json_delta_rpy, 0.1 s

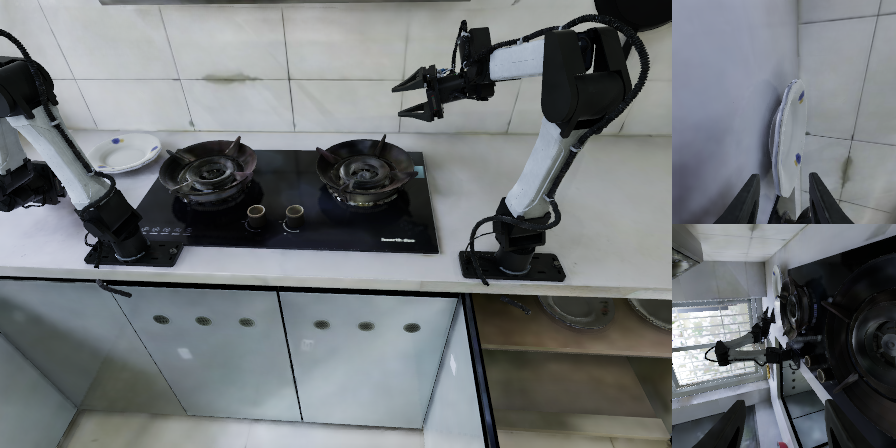R 291 -173 598, 10 95 -31, -1 -31 -95, 56. L 216 662 434, 96 -2 -29, 29 -6 95, 35. Camera -583 -101 997, 75 7 -66, 7 -100 -3

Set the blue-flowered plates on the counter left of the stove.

{"left": {"position": {"x": -1.9, "y": 2.7, "z": 4.2}, "rotation": {"roll": 0.7, "pitch": -0.3, "yaw": 0.3}, "grip": 0.38}}
